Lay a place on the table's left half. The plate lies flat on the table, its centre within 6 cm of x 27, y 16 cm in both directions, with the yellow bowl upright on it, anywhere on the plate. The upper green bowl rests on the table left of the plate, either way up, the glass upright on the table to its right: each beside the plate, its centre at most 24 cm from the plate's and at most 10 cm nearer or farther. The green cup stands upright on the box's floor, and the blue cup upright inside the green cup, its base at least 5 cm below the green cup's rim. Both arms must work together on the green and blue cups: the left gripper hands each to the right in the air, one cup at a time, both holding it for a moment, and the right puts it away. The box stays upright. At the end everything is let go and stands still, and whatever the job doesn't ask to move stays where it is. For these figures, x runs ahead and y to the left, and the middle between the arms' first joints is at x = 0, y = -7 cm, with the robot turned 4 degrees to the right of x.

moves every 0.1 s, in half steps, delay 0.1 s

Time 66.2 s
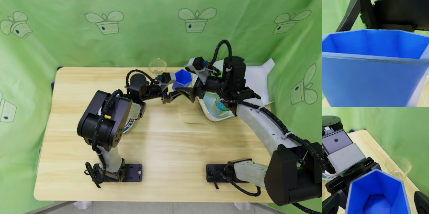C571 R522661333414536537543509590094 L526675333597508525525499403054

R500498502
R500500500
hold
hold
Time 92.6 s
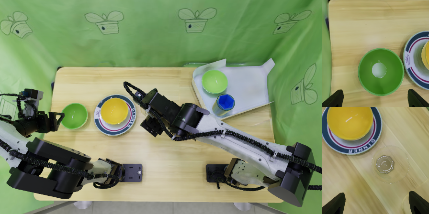C571 R495668300461587531560498580080 L401672305517580557598489487080

done
